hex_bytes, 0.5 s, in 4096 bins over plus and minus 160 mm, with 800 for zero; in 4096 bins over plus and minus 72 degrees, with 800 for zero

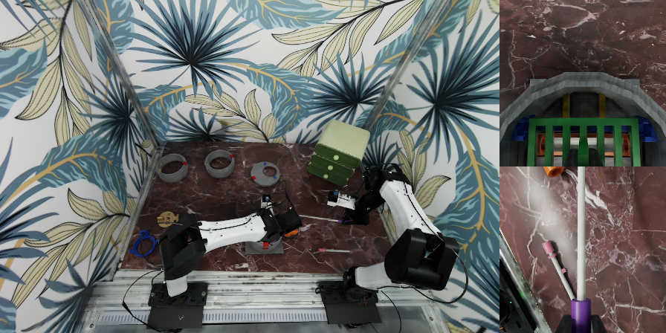R 375 743 323, -29 95 -9, 40 21 89, 13. L 73 789 324, -2 86 50, 100 0 4, 7. Camera 890, 1 79 61, 100 -2 0

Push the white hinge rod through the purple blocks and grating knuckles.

7D0805AA296892F6BFFFF800800800800800800FFF
